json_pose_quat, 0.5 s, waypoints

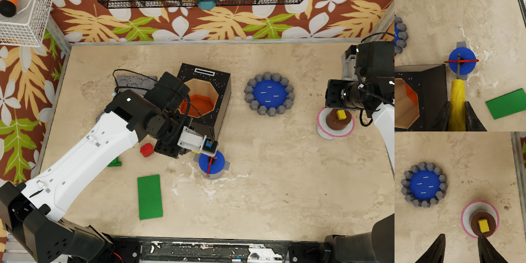R 396 -322 207, 50 -4 -86, -9 -100 0, 41. L 261 63 192, 5 -37 -93, -93 33 -19, 20. Camera 3 0 866, 40 6 -91, 3 -100 -5
{"right": {"position": [0.396, -0.322, 0.207], "rotation": [0.011, 0.965, -0.043, 0.260], "gripper": 0.041}, "left": {"position": [0.261, 0.063, 0.192], "rotation": [0.085, 0.553, -0.811, 0.173], "gripper": 0.020}}

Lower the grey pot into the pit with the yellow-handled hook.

{"right": {"gripper": 0.042}, "left": {"position": [0.237, 0.090, 0.334], "rotation": [0.015, 0.645, -0.708, 0.287], "gripper": 0.000}}
